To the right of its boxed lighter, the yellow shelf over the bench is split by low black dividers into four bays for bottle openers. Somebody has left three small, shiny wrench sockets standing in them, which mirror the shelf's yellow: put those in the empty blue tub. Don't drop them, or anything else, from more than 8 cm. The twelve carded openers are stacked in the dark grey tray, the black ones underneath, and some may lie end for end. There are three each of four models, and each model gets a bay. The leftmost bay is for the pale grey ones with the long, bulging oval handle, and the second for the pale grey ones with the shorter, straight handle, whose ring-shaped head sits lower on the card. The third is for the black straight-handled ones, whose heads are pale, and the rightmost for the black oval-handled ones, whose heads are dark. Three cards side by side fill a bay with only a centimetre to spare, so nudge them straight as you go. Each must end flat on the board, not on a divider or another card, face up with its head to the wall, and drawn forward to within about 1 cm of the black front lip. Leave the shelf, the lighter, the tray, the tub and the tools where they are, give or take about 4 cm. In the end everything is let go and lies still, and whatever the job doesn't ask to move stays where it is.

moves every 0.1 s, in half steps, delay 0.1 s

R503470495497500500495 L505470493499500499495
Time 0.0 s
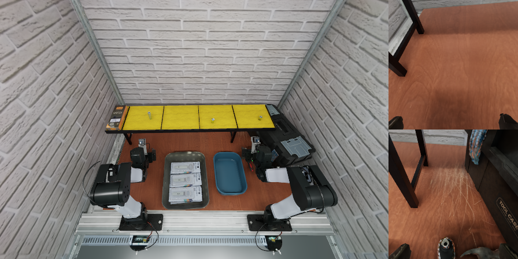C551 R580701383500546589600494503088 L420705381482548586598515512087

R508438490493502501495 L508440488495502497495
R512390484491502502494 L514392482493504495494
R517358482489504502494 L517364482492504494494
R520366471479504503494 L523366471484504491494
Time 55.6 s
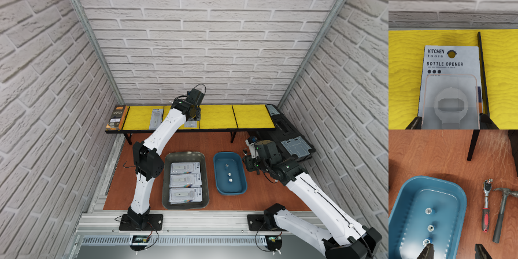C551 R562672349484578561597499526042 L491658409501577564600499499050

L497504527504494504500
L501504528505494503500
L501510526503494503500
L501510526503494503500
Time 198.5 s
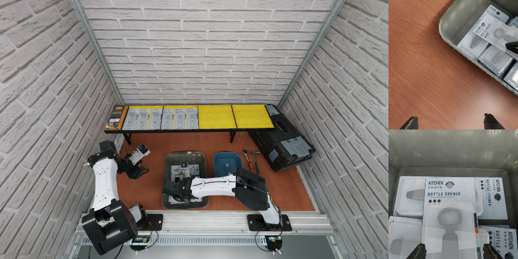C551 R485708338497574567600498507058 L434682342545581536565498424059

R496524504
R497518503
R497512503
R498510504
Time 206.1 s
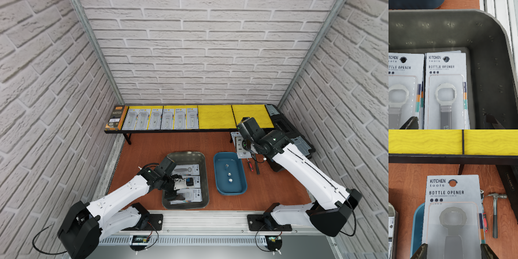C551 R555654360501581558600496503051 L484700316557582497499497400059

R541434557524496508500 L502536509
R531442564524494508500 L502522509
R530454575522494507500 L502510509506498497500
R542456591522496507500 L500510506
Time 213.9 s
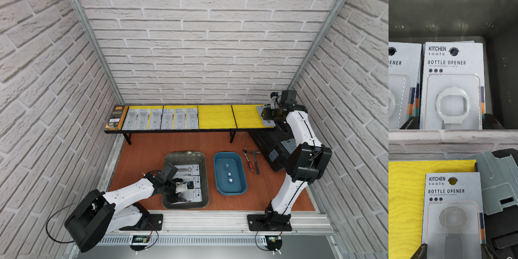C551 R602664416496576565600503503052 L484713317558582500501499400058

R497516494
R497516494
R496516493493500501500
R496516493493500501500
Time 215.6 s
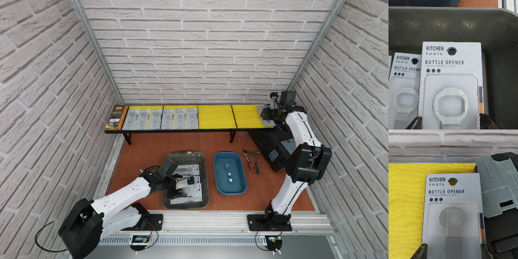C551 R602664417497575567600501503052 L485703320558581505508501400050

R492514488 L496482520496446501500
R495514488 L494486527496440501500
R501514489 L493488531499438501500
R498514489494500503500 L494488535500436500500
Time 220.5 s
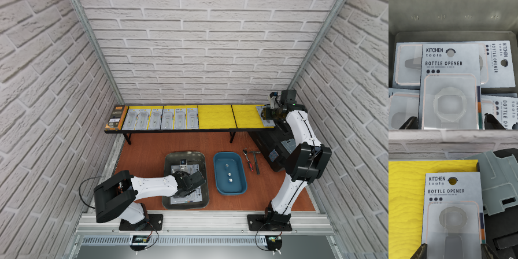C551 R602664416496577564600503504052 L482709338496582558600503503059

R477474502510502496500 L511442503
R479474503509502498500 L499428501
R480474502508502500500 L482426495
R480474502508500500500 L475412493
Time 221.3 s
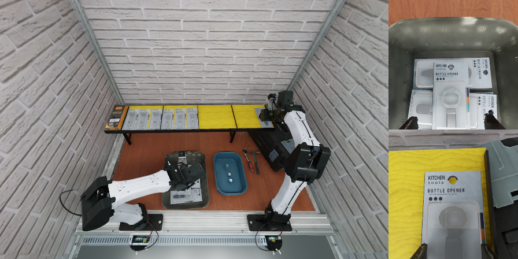C551 R599666414496579561600503502052 L478689340500581559600501500059

R498460515517500498500 L419484497496556504500
R499460514516500497500 L456496493496552504500
R501462516516500497500 L465500494496558504500
R506462516516500497500 L462500494496564501500
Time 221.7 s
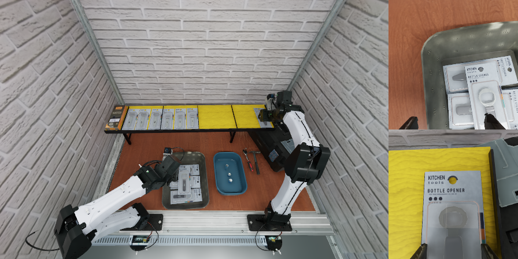C551 R598666414496579561600504502052 L465686340507581558599502486059

R511462515516500497500 L468496497497552497500
R512464516514500495500 L472490496499560496500
R512466513514502495500 L475492493497568497500
R512472511512502495500 L478496493499556496500
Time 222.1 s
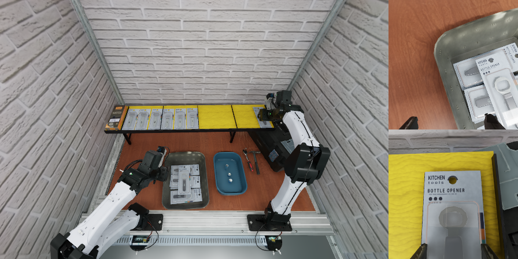C551 R597665415495577563600504503052 L452686342516583554595503468059

R512478508509502498500 L479486492502564493500
R510488505 L488478495505572490500
R505498503 L482472500506560489500
R504500502 L494472503509560489500
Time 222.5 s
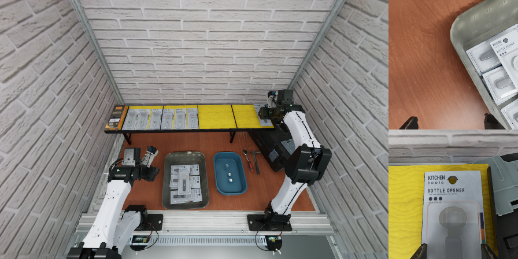C551 R597662416496575566600503503052 L440686342524585546588501453059

R504500502 L504472499512560489500
R504500502 L499468501513550488500
R504500502 L498470504513544488500
R504500502 L505472503513538488500
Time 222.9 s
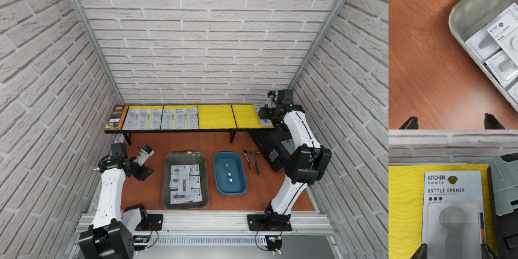C551 R597662416496575566600503503052 L437686341533586539579498438059

R504502502 L514474504513530488500
R503504500 L514474504513524488500
R501506499 L511474506513520488500
R500506500 L504476507512518489500
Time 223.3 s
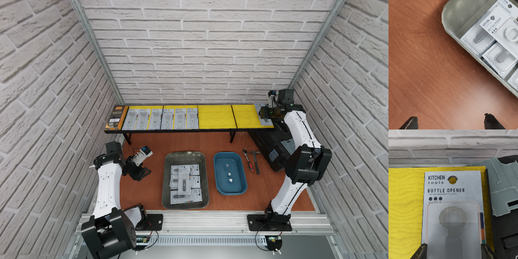C551 R598661416496574567600502503052 L434685341538585536571498429059

R500506500 L502476509512518489500
R500506500 L505476509511518488500
R500506500 L511476509511514488500
R500506500 L517478507512512486500
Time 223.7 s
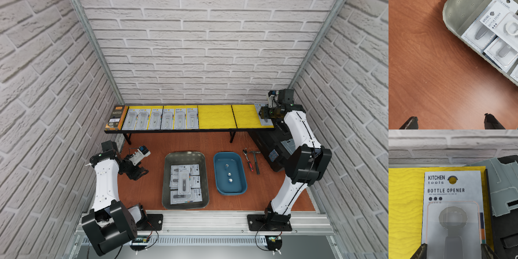C551 R598661416496574567600502503052 L432685342540585534567498425059

R500506500 L519478507512508486500
R500506500 L518478508511506488500
R500506500 L518478508511504488500
R500506500 L518478508511504488500
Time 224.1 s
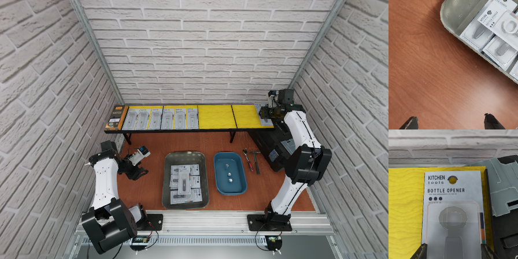C551 R598661416496574567600502503052 L432684341541585534565499424059

R500506500 L515480508509504489500
R500506500 L512484508508502490500
R500506500 L507488505506500495500
L504494502
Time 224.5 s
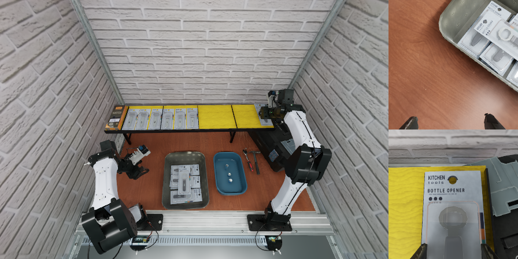C551 R598661416496575566600502503052 L434682342545582536564499423059

hold
hold
hold
hold
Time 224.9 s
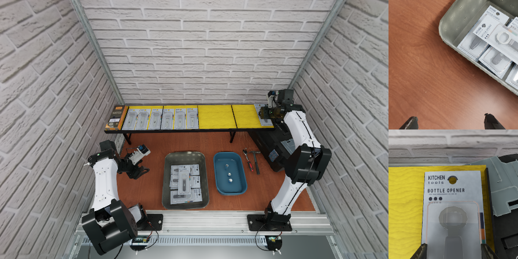C551 R598662416496575566600503503052 L434681342546581537564499423059

R500506497492502500500
R500512494484502501500
R499510496486502499500
R498510491489502499500
R496520487493502501500
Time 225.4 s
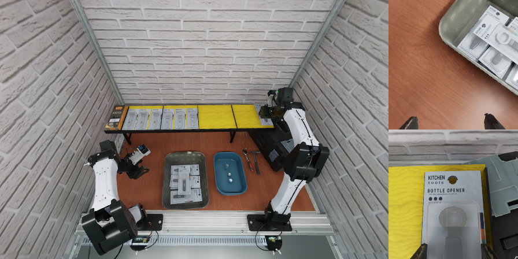C551 R598663416497578562600502502052 L434681342546581537564499423059

R495524491
R495528494
R495520497
R494502500
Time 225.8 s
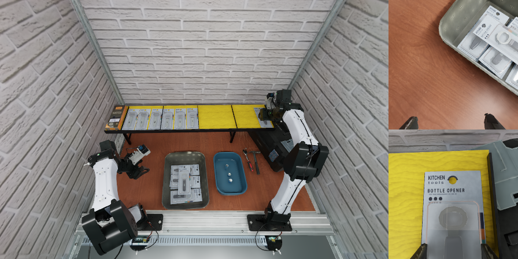C551 R598666415497580560600502502052 L434681342546581537564499423059

R500500497
R507500496
R512498495
R516498497
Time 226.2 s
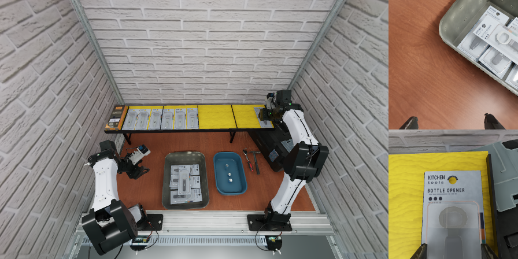C551 R599666415498579561600502501052 L434681342546581537564499423059

R516500497
R510500496
R509500498
R507500496
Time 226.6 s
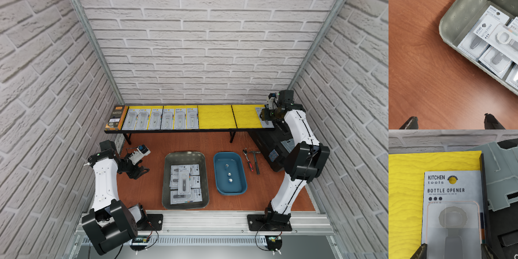C551 R601666415496579561600503502052 L434681342545581537564499423059

R509500498
R509500498
R509500498
R507500496
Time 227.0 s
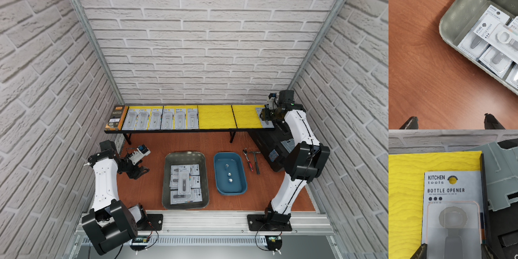C551 R601666415496579561600504502052 L434682342545581537564499423059

R506500497
R506500497
R506500497
R506500497
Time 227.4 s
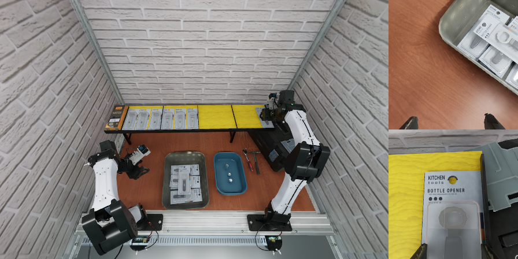C551 R601666415495579561600504502052 L434682342545581537564499423059

R506500497
R504500499
R504500499
R504500499
R504500499
R504500499
R504500499500500497514
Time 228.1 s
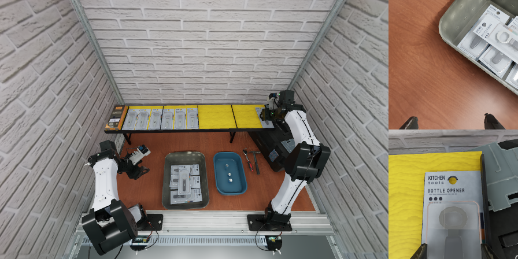C551 R601666415495579561600504502052 L434682342545581537564499423059

R504500499500500497508
R504500499
R510502499499506496500
R510500499499506499500
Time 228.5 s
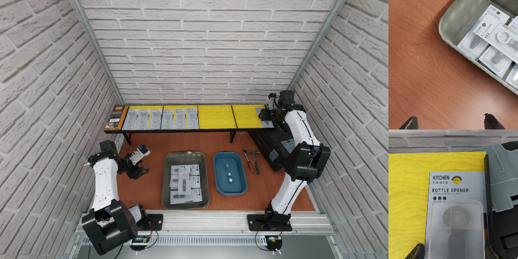C551 R600666415494579562600504505060 L434682342545581537564499423059

R508500500499506499500
R507500499
R503472495
R501442489
R486434467
R461446444
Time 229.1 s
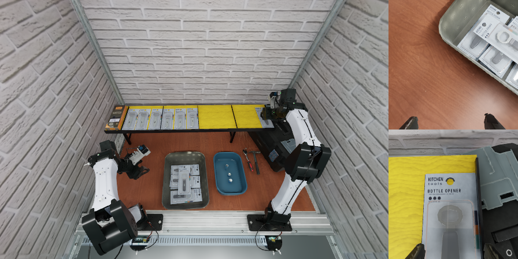C551 R605660414503578563600498498059 L434682342545581537564499423059

R421468424495490510500
R413474436498486513500
R403468440502482514500
R400472439503482516500
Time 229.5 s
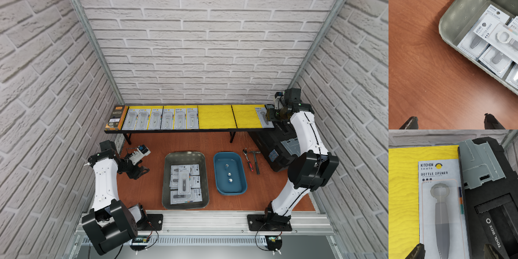C551 R603656405507579561600495495059 L434682342545581537564499423059

R396476429501484516500
R405474445502484517500
R401476447502484517500
R397488442501484516500
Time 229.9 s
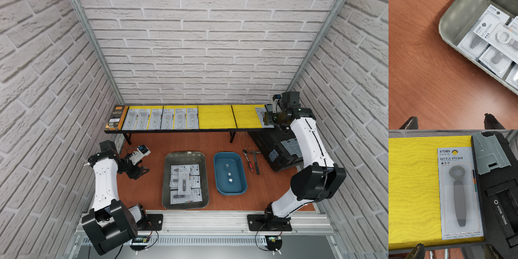C551 R596651394507577563600495495059 L434682342545581537564499423059

R386496433498484515500
R398494446499484517500
R396496453499486517500
R393508456499488517500
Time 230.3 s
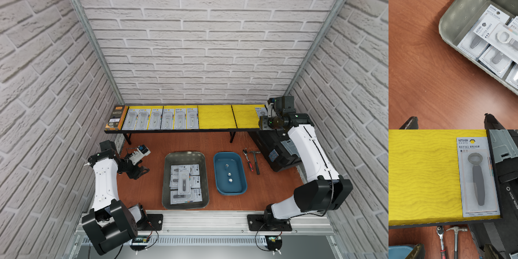C551 R586650386507577563600494496059 L434682342545581537564499423059

R377518449498486515500
R393512459499486517500
R398506465501490516500
R397508466503492516500
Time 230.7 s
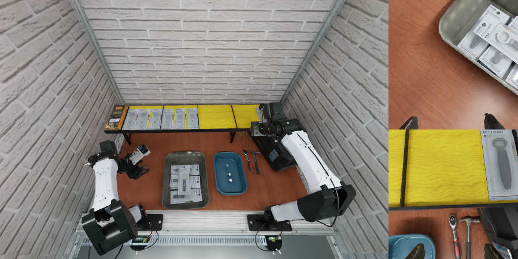C551 R575653380506578563600494498059 L434682342545581537564499423059

R380516460501490516500
R396514465501490516500
R403510466501492516500
R400510463501492516500
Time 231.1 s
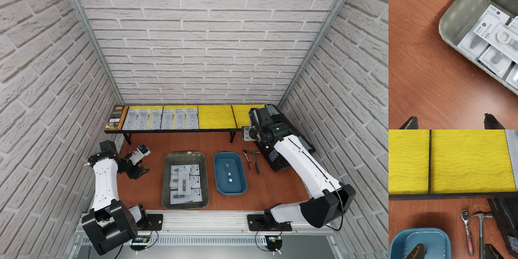C551 R564656375506577563600494498059 L434682342545581537564499423059

R385514456501490516500
R400512461501490516500
R404516459498494515500
R403518458498494515500
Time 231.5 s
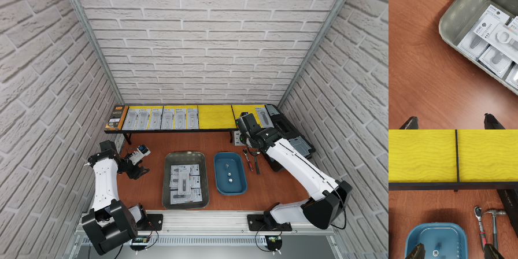C551 R553657371505576565600494499059 L434682342545581537564499423059

R389524452496492514500
R406530458494492511500
R409540458492494510500
R406544455491494508500
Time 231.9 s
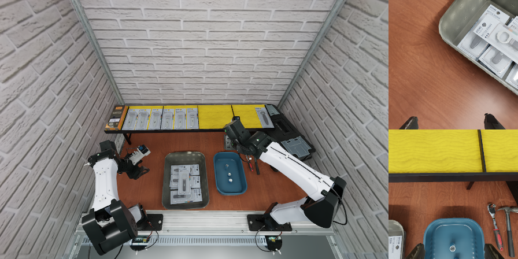C551 R542659366504574567600495499059 L434682342545581537564499423059

R392546449491492508500
R408540454490492509500
R410540454491494511500
R409538453492496512500
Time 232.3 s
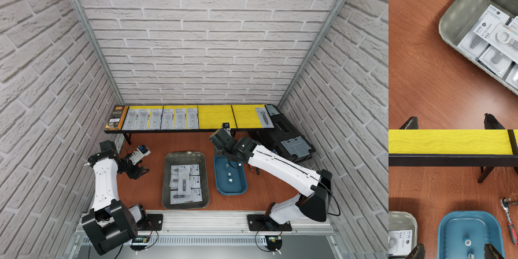C551 R531664362504574567600495500059 L434682342545581537564499423059

R397544448492494510500
R409540453492492510500
R410536454492494510500
R409532453494494511500
